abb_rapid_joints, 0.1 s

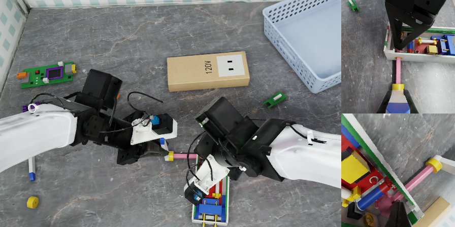R joints 50 101 55 -17 -2 -99, 254 -5 38, 27 36 -89, 46 77 45, 0. L joints -19 94 45 -23 42 64, 257 98 65, 2 -72 -70, -100 -2 -1, 16. Camera -1 5 713, 47 11 -88, 6 -99 -9
T_ROB_R: MoveAbsJ [49.6,101.0,55.0,-17.1,-1.7,-99.0], vmax, fine, tool0;
T_ROB_R: g_MoveTo 0.0;
T_ROB_L: MoveAbsJ [-19.5,93.8,45.4,-22.6,42.1,64.3], vmax, fine, tool0;
T_ROB_L: g_MoveTo 16.1;

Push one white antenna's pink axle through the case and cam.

T_ROB_R: MoveAbsJ [50.5,101.6,55.5,-15.2,-3.9,-99.0], vmax, fine, tool0;
T_ROB_L: MoveAbsJ [-21.7,95.9,45.9,-19.7,44.3,62.8], vmax, fine, tool0;
T_ROB_L: g_MoveTo 9.4;
